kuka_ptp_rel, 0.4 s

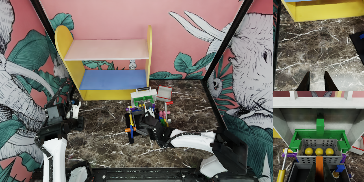R joints 59 88 44 22 45 18, 315 -18 186, 95 19 -26, 19 -98 0, 11. L joints 19 50 56 -58 15 20, 237 336 223, 64 -6 -77, -10 -99 0, 24. Camera -112 36 878, 64 0 -77, -1 -100 0

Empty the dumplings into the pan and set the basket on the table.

R: PTP_REL {A1 -0.03, A2 -0.41, A3 -0.12, A4 2.13, A5 0.28, A6 -1.68}
R: GRIP(0.0)
L: GRIP(23.7)
